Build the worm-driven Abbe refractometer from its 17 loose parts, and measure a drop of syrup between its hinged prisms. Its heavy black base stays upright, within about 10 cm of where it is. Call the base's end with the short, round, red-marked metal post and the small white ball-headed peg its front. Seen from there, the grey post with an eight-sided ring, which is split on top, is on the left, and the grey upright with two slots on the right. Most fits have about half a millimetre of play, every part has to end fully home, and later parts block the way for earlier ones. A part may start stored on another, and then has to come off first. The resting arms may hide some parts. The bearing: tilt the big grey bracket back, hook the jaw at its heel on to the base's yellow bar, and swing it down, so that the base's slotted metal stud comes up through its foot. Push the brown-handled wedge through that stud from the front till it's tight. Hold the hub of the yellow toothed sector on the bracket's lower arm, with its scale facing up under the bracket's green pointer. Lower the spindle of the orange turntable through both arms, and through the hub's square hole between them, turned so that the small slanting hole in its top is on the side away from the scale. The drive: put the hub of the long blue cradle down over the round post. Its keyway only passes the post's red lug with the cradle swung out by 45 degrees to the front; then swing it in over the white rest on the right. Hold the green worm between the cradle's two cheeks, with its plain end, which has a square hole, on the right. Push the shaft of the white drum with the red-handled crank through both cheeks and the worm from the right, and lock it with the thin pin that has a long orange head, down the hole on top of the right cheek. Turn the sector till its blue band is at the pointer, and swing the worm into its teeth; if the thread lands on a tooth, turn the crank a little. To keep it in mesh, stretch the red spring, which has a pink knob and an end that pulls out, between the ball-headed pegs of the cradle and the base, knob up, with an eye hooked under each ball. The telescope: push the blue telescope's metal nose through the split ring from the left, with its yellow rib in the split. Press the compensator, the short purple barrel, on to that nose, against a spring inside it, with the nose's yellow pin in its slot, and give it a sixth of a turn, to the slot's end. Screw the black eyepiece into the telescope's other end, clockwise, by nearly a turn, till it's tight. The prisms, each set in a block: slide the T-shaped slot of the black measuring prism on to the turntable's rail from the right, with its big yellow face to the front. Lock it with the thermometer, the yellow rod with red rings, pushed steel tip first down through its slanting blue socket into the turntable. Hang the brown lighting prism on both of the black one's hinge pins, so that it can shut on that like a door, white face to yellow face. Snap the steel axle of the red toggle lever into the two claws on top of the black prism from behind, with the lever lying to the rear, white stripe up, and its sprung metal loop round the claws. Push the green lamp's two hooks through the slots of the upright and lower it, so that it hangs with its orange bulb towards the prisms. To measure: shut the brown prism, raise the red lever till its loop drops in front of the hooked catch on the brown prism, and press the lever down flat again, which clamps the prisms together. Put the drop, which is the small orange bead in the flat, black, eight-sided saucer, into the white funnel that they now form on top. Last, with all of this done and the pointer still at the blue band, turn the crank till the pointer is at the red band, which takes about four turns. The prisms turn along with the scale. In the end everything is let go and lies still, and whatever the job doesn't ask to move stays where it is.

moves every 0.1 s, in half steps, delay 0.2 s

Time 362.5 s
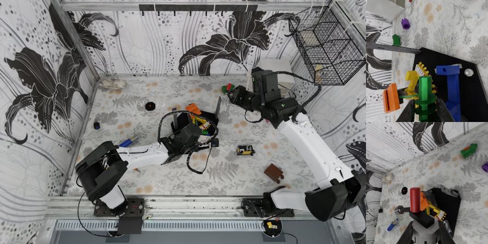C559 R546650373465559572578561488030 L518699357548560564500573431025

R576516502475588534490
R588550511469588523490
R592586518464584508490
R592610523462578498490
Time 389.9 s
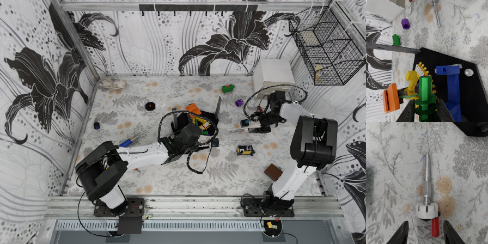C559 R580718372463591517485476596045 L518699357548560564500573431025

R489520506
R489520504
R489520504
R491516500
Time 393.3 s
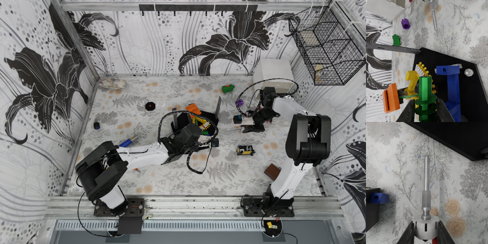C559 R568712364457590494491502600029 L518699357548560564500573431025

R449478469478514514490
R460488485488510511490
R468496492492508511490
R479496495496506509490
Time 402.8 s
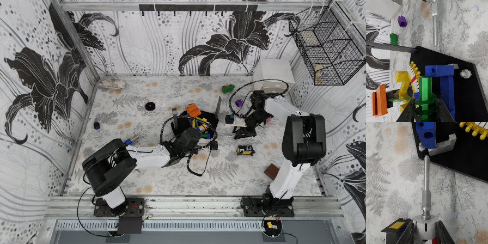C559 R558710357450585483498518598029 L518705357548558566501575434025

L498508496
L498508496
L498508496
L498508496
L498508496
L498508496
L498508496
L498508496
L496508497
L496508497
L497506499
hold
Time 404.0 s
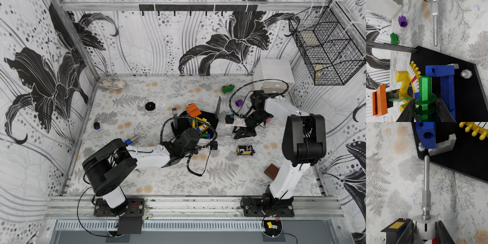C559 R558710357450585484498518598029 L518706357548558566501575434025

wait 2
L501504497
L503510496500502500490
L503512496
L503514496
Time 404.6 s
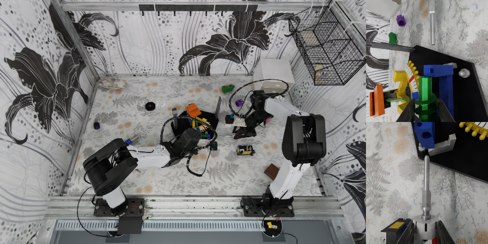C559 R558710357450585484498518598029 L518707357548559566500574433025

L504514495499504498490
L504508495
L504504495
L504498498
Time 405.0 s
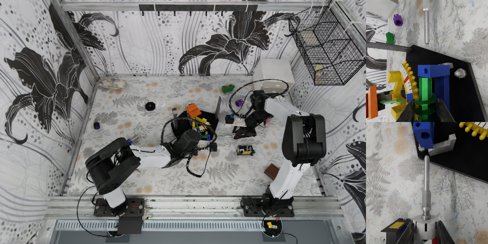C559 R558710357450585484498518598029 L518710356548559564499574432025

L504496498
L504496498
L504496500
L504496500
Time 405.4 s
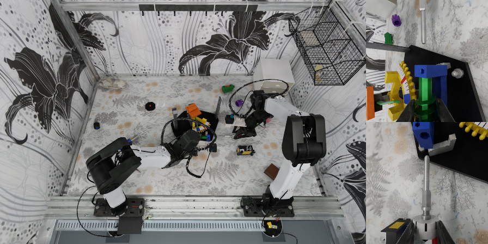C559 R558710357450585484498518598029 L518710356548559564499574432025

L504496500
L504496500
L504496500
L504496500
L504496500
L504496500
L503496501
L503496501
L502498499
hold
L500500500502502499490
L500502500502504499490
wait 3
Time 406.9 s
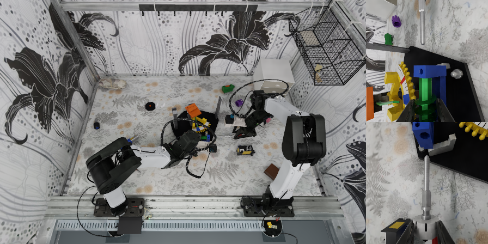C559 R558710357450585484498518598029 L518710356549559564499574432025

hold
hold
hold
hold
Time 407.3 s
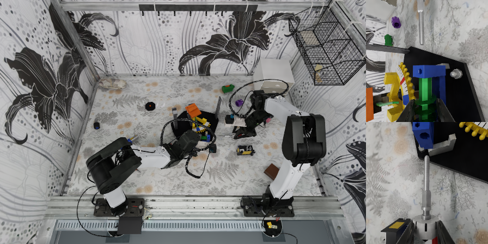C559 R558710357450585484498518598029 L518710356550559564499574433025

hold
R498500496
R495500496500502500490
R492500493500504500490
R488502491
R486504487500504500490
R484508484500504500490
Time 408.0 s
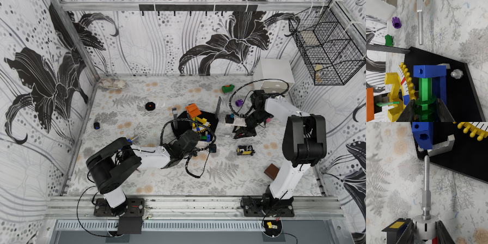C559 R558709357450585485499517599029 L518710356550559564499574433025

R489510488
R492508493
R494508497
R493508495
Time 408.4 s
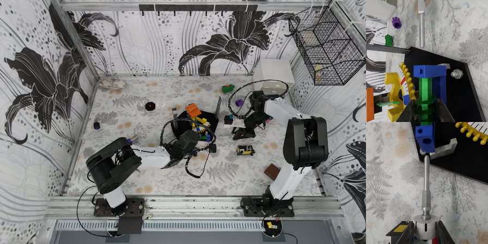C559 R557709356450585486501517599029 L518710356550559564499574433025

R494508494
R494508494
R494508494
R494508494
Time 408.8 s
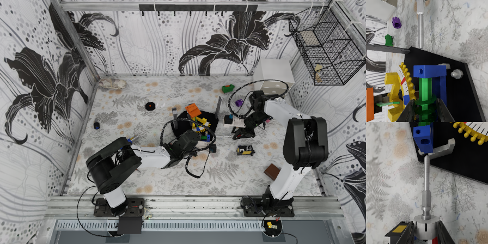C559 R557709356450585486501516599029 L518710356550559564499574433025

R494508494
R494508494
R494508494
R495504496
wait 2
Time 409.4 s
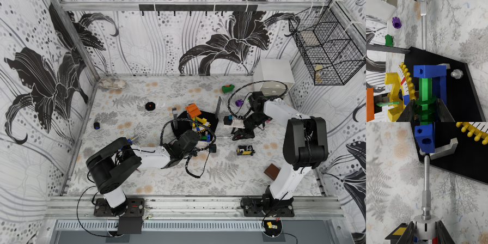C559 R556710355450585486501517599029 L518710356550559564499574433025

hold
R495500498
R490500499
R490500499
R495502498
hold
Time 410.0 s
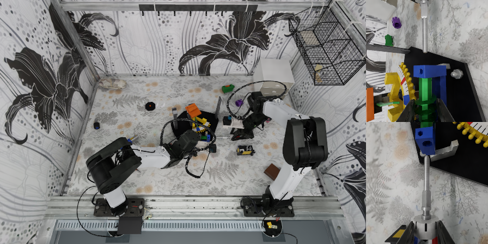C559 R555710355450585486500517599029 L518710356550559564499574433025

hold
hold
hold
R496500502
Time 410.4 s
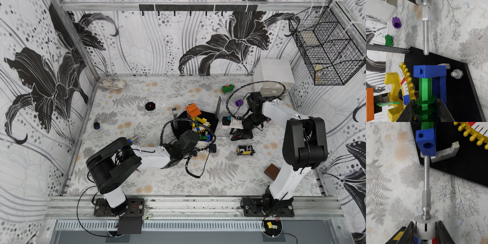C559 R555710355450585486501517599029 L518710356550559564499574433025

R491500500
R492500502
R496500500
hold
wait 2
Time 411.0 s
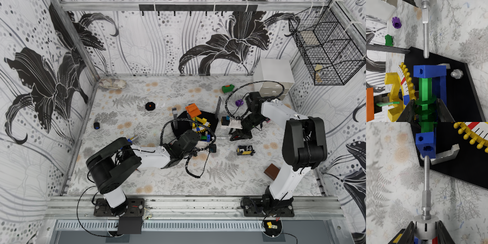C559 R554710355450585486501517599029 L518710356550559564499574433025

hold
R498500501
R496498502
R494498501
R492498502
R492498502
R492498502
R493498504
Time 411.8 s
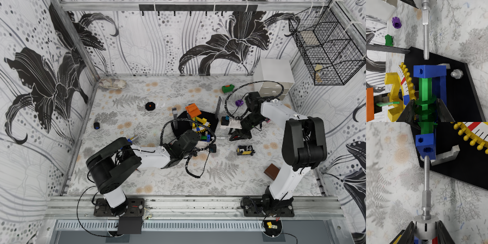C559 R553710355450585486501517598029 L518710356550559564499574433025

R496498505
R497498504
R497498504
R497498504
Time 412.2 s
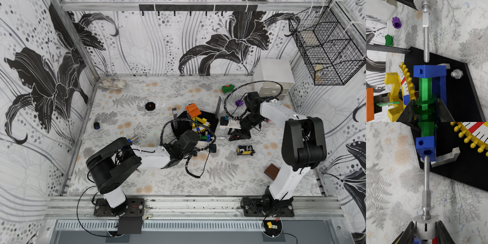C559 R552710355450585486501517598029 L518710356550559564499574433025

R497498504
R497498504
R497498504
R499498503
R499498503
R500498504
R500498504
R499498503
R500498504
R500498504
R496498502
R492500502
R492500502
R496498502
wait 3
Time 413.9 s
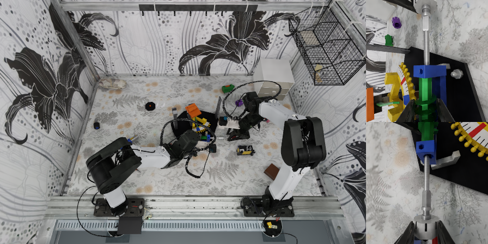C559 R551710355450585486501517599029 L518710356550559564499574433025

hold
R496500502
R492500502
R492500502
R494500501
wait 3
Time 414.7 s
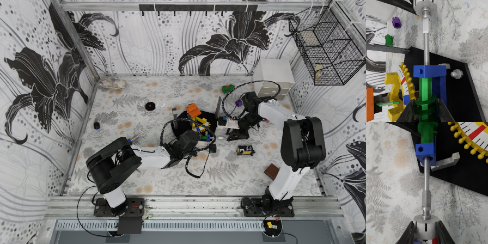C559 R550710355450585486501517599029 L518710356550559564499574433025

hold
R496498500
R494498501
R494498501
R495496503
R495496503
R493496504
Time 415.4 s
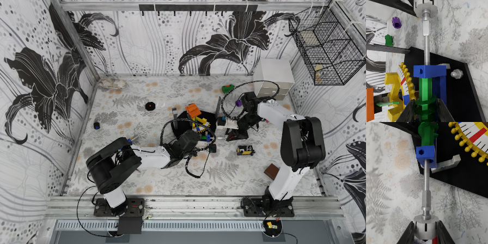C559 R549710355450585485501517598029 L518710356550559564499574433025

R496496505
R497496504
R498496505
R500496504
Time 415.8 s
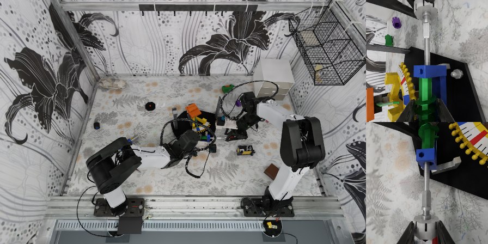C559 R549710355450585485501517598029 L518710356550559564499574433025

R500496504
R500496504
R500496504
R500496504
R500496504
R500496504
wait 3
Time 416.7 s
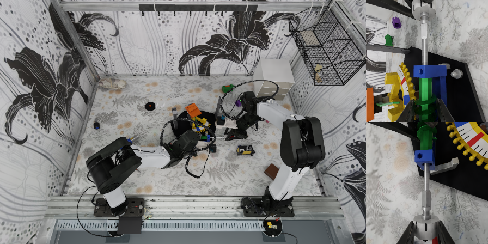C559 R548710355450585486501517599029 L518710356550559564499574433025

hold
R495502498
R490502499
R486502499501500502490
R481502499
R479502500
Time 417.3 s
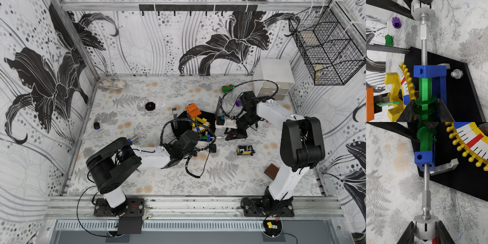C559 R548710355450585486501517599029 L518710356550559564499574433025

R479504500
R479504500
R481504499
R487504500
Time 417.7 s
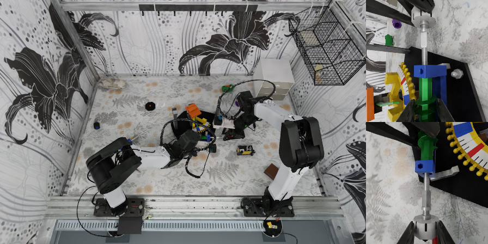C559 R545710355449585486500516599029 L518710356550559564499574433025

R493504499
R495504498
R496504500
R496504500
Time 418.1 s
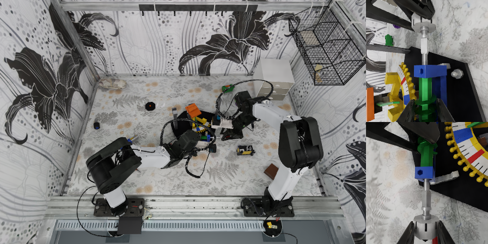C559 R544710355449585486501516599029 L518710356550558564499574433025

R497504499
R497504499
R497504499
R497504499
R497504499
R497504499
R497504499
R497504499
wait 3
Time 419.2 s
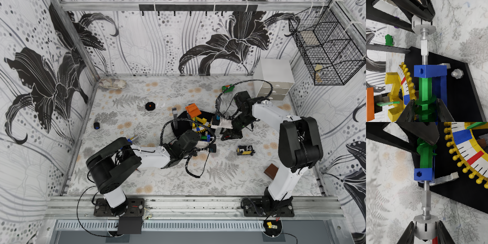C559 R543710355449585487501516599029 L518710356550558564499574433025

hold
R495502498
R489502497
R490502499
R489502497
R488502500
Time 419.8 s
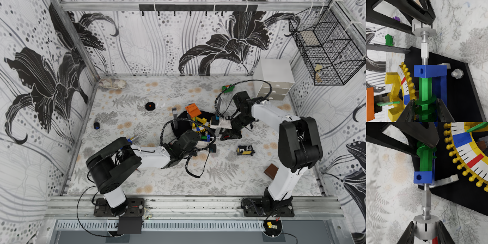C559 R542710355449585487500515599029 L518710356550558564499574433025

R490502499
R488502500
R488500500
R490502499
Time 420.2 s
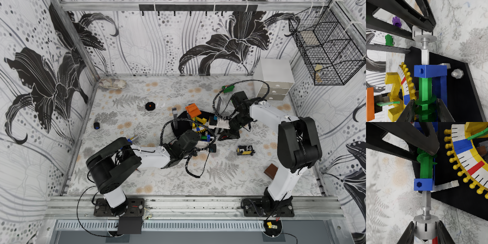C559 R540710355449585487501515599029 L518710356550558564499574433025

R495502498
hold
hold
hold
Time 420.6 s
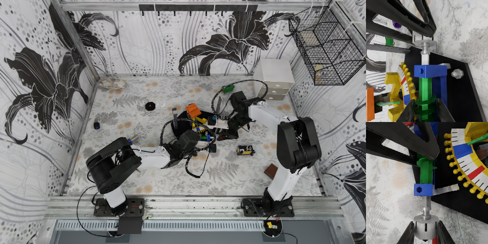C559 R539710355448585487501515599029 L518710356550558564499574433025

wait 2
R495502498
R490500499
R487500500
R485500501
R485500501
R485502501
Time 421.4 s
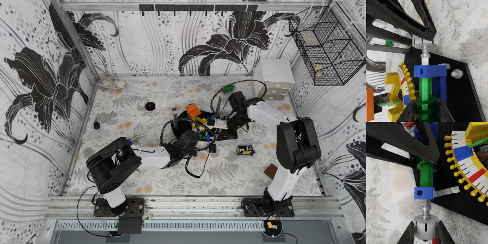C559 R537710355449585487502516599029 L518710356550559564499574433025

R487502500
R489502501
R492502502
R494502501
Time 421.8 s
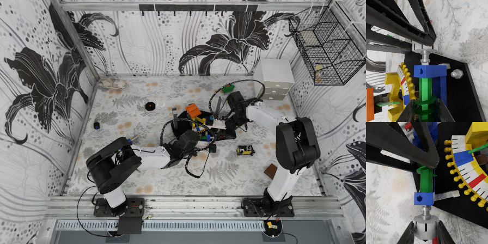C559 R536710355449585488502515599029 L518710356550559564499574433025

R494502501
R494502501
R494502501
R494502501
R494502501
R496502500
R496502500
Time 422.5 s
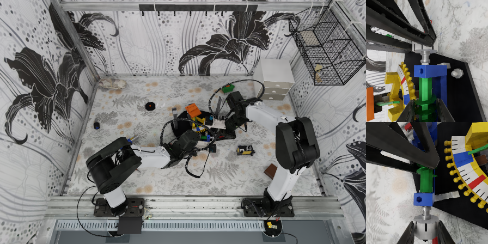C559 R536710355449585487502516599029 L518710356550559564499574433025

R496502500
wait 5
L502500499500500500514
L504500498500500500511
L503502496500500500510
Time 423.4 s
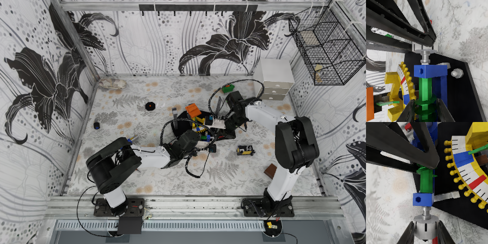C559 R536710355449585487502516599029 L518710356550559564499574433026

R505498502 L500506496
R505498502 L493498488
R505498502 L486490478
R505498502 L479478470
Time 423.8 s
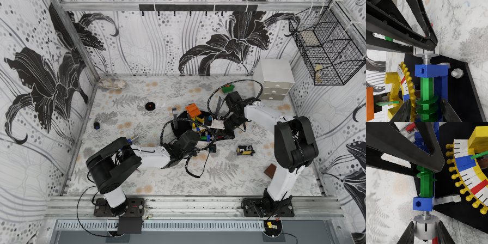C559 R535710355449585486500516599029 L518710356550559564498574433036

R505498502 L473462467
R505498502 L470462466
R505498502 L469468469
R505498502 L475484479
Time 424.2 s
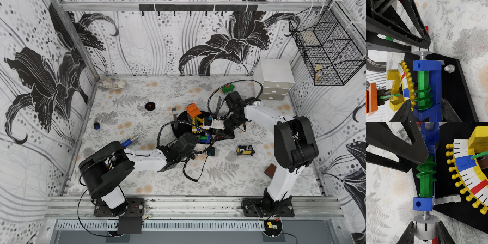C559 R535710355449585486500516599029 L516706351552558563498574433036

R505498502 L481496490499494503500
R505498502 L486504496499494503500
R505498502 L487502498
L490500499
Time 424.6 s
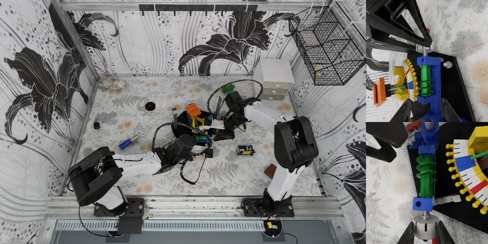C559 R535710355449585486500516599029 L514704348552558563497574433036

L490500499
L490498499
L491498500
L493498499
L493498499
L493498499
L493498499
L493498499
L493498499
L493498499
L494496501
